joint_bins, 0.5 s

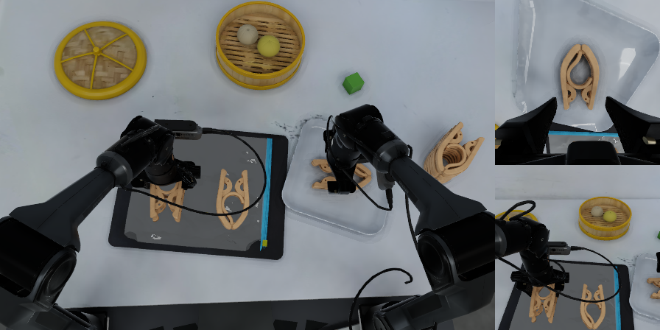R joints 17 98 -66 -5 62 113, 301 -209 51, -1 0 -100, -100 2 1, 85. L joints -31 99 -66 2 59 -28, 280 139 48, -1 0 -100, 4 100 0, 68. Camera 3 26 901, 34 -6 -94, -3 -100 5

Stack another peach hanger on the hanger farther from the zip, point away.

128 128 128 128 127 128 220 128 128 128 128 127 128 158
